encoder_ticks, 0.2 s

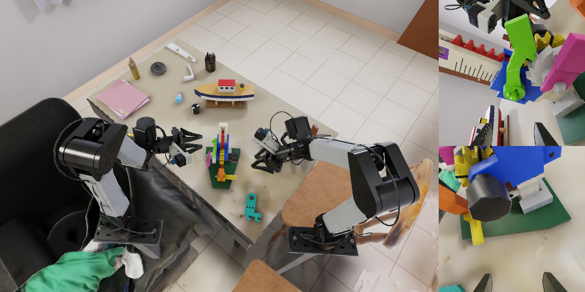R joints 19 88 39 -16 -45 -36, 245 -102 66, 6 76 -64, 92 -30 -27, 47. L joints -11 100 23 59 64 82, 287 100 111, 24 -96 -14, -43 2 -90, 38. Camera -189 0 857, 53 3 -85, 5 -100 -1
2260,3046,2488,1871,1538,1642,47,1923,3190,2314,2717,2777,2984,38

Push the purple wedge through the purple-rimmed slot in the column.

2267,2952,2396,1961,1680,1759,44,1924,3192,2312,2723,2776,2987,39
